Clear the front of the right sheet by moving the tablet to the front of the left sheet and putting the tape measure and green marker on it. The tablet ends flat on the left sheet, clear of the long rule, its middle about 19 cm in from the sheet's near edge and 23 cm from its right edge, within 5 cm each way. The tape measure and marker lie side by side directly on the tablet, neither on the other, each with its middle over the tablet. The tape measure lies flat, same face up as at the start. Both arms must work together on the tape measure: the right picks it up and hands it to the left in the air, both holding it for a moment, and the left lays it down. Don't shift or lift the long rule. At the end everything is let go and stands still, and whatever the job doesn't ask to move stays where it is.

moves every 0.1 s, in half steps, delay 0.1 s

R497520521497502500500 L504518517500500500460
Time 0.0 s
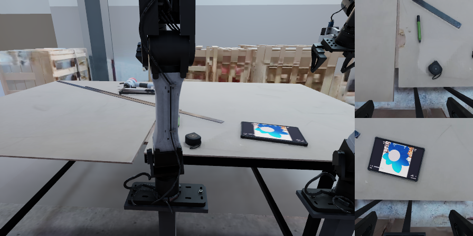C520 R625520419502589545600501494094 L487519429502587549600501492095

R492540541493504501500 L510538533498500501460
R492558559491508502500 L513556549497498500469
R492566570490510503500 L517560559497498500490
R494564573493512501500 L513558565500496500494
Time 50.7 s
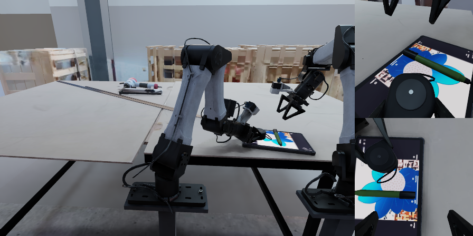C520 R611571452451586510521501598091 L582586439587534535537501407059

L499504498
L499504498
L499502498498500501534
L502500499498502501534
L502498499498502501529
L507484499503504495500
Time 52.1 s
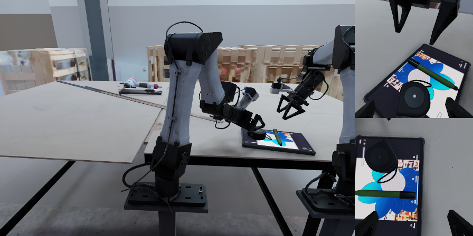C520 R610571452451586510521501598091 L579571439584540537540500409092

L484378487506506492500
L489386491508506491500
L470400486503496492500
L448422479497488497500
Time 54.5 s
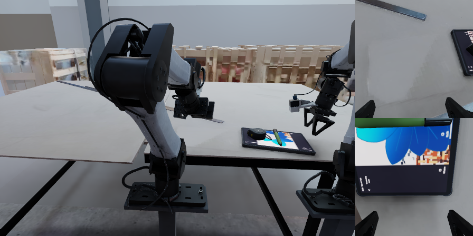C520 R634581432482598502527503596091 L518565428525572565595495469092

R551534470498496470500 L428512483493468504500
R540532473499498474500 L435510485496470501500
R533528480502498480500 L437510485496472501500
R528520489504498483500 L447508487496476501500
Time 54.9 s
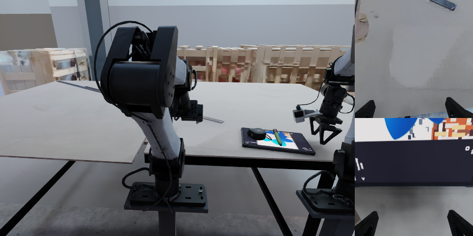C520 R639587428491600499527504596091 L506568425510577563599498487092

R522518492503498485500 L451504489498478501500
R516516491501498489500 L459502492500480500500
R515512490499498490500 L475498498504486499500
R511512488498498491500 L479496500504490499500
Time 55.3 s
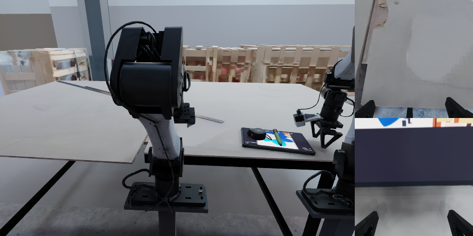C520 R641590428494600501527500596091 L498570423500581559600501499092

R510514484496498493500 L483496501506492498500
R509516482494498492500 L483496501506490498500
R509516482494498492500 L486496502506492498500
R509516482494498492500 L486496502506492498500
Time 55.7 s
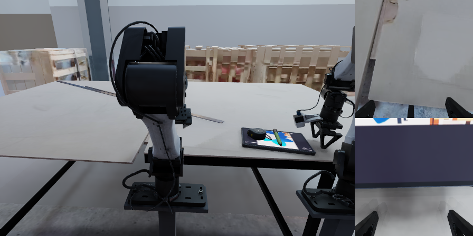C520 R642591429495600503527498596091 L494571422495582557600503505092

R507520481493500495500 L484498503506492498500
R506520479493500495500 L487498503506494498500
R506518479493498495500 L494496505506496498500
R504514480493498495500 L500494506507498496500
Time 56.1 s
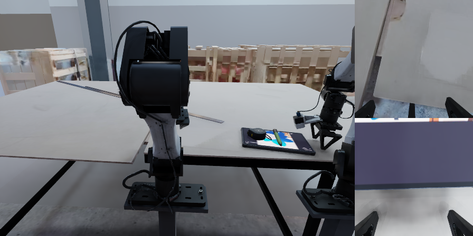C520 R642592429496600503527498596091 L492572422492583556600504509092

R506510482493498495500 L502492506507500496500
R504510480493500495500 L504490507509500495500
R504510480493500495500 L504490507509500495500
R506508482493500495500 L505490509509500495500
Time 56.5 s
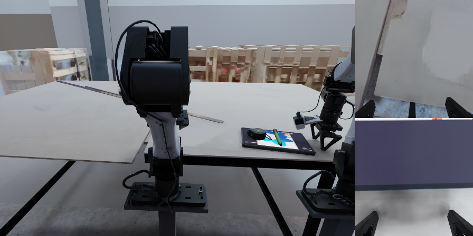C520 R642593428496600503527499596091 L491572421491583555599504509092

R507504489496500495500 L505490509509500495500
R505502493 L506490508509502495500
R505502493 L505492506507502496500
R505502493 L504496505
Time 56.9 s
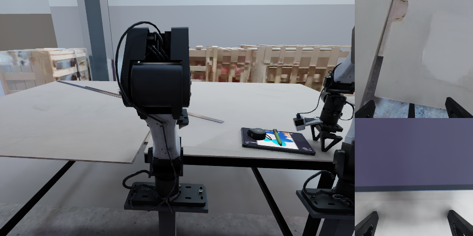C520 R642594428496600502527499596091 L491571422492582557599503510092

R505502493 L503500503
R505502493
R505502493
R505502493
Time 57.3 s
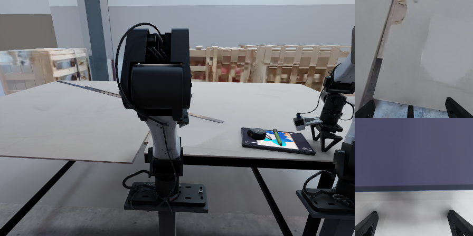C520 R642594428496600502527499596091 L491571422493581558600502510092

R505502493
R503502495
R503502495
R490490501500498497500
R478478508503498495500
R462478514
R449478520
R444478524505500503500
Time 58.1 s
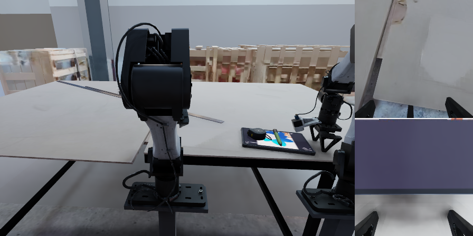C520 R640594427500600500525500597091 L491571422493581558600502510092

R449480523507502505500
R454480520507504505500
R456480519507504505500
R453480519507504505500
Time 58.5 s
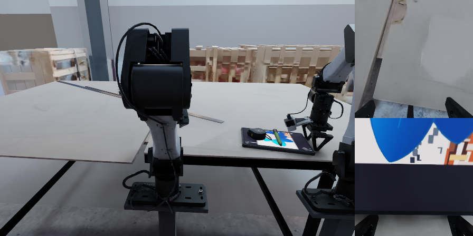C520 R635594429501600499524501597091 L491571422493581558600502510092

R446482523506500508500
R434486525506496510500
R427488525506496513500
R417488529506494513500
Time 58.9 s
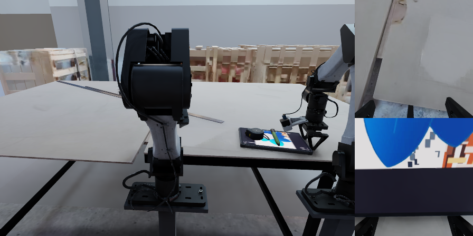C520 R631593430505600499525500597091 L491571422493581558600502510092

R408488531505494515500
R396488536506494516500
R389490539504496517500
R386492539504496517500
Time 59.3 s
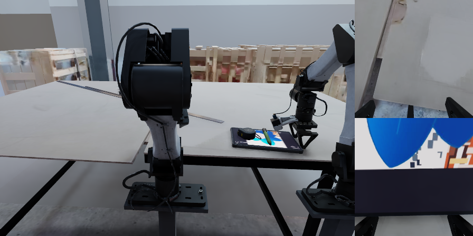C520 R622593433506600499521499598091 L491571422493581558600502509092

R385494538501496517500
R382496535501498517500
R383496532500498518500
R380496529500498518500
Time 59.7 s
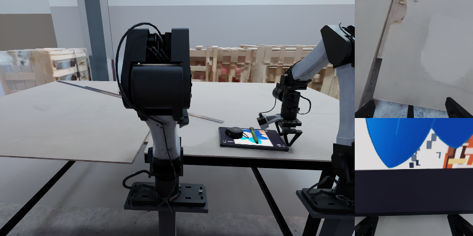C520 R610593437507600500516499599091 L491571422493581558600502509092

R380496526500500518500
R379496524500500518500
R378496523498500520500
R378496523498500520500
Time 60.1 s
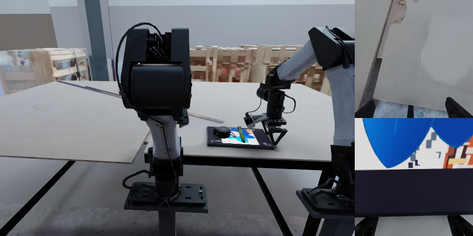C520 R596593441507600500513499599091 L491571422493581558600502509092

R375494523498502520500
R373494521498502520500
R372494520500502521500
R372494517500500521500
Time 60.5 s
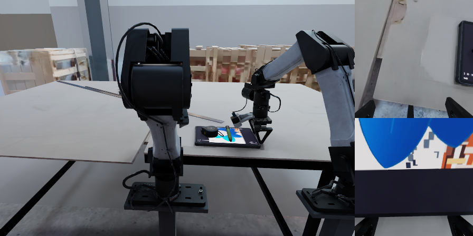C520 R585593444507600500511499599091 L491571422493581558600502509092

R373494514498500520500
R371494512498502520500 L500500500497492497500
R369494509498504520500 L497500500493482495500
R370494505498506520500 L494498500489470491500
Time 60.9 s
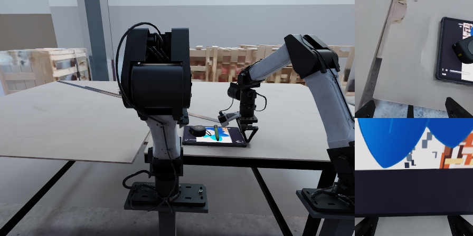C520 R570593447507600501509499600091 L491572422493582556599501511092

R371494502497508518500 L488492502488458486500
R371494502497510518500 L487480506490452485500
R372496501497510518500 L485480507490448485500
R371496500497510518500 L485484505488446486500
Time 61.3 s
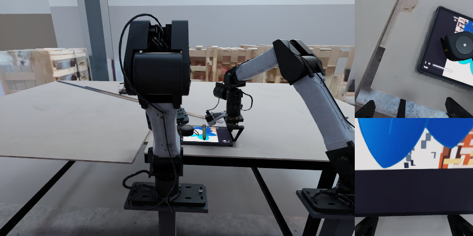C520 R559593448507600501510499599091 L490573422490587548596496528092

R371496500497510518500 L484486500486446486500
R377494500497510518500 L486488499486446486500
R382494498497510518500 L485486497484446487500
R395496494496510517500 L483488496484444487500
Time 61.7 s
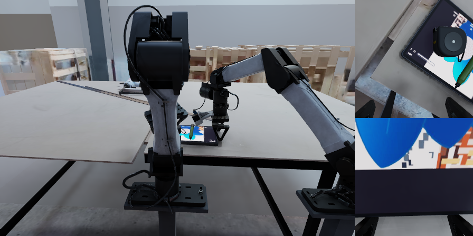C520 R545593450507600501512498599091 L489573422487592538586492550092

R405496494496510517500 L483488496484444487500
R424498491495508515500 L481490493482444489500
R441498490495506515500 L481490493482444489500
R460472487499504517500 L482490491481444487500
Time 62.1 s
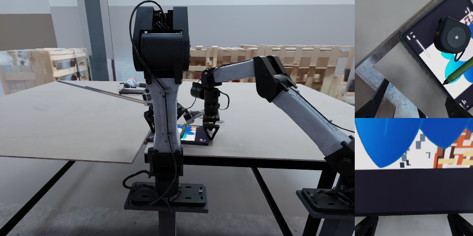C520 R537593450506600501515498599091 L487572423486596526570491570092

R468448488501504520500 L487492490483444486500
R477420485504502523500 L491492489483450486500
R484388487511502528500 L494492490484456487500
R492362491515502530500 L495492488484460487500
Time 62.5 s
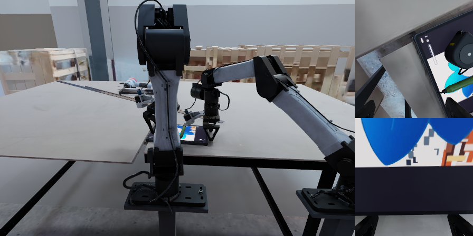C520 R538591448505600500516500599091 L485572423488598514548493587092

R503364485514502532500 L495492488485462489500
R517382477513500534500 L495492488485462489500
R530402467509498532500 L495492488485464489500
R531420463509498535500 L497492490485468489500
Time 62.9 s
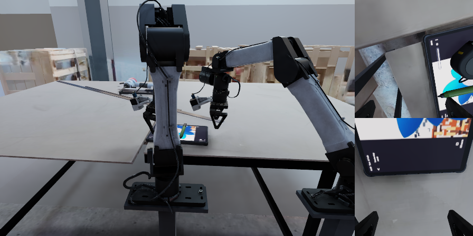C520 R545576444497600504518497598091 L484572423491599507532496595092

R527430461510496539500 L499492490487472490500
R529438457509496542500 L501492489486474493500
R505444475510494536500 L501492489488482495500
R502446477510494539500 L517494496492488497500
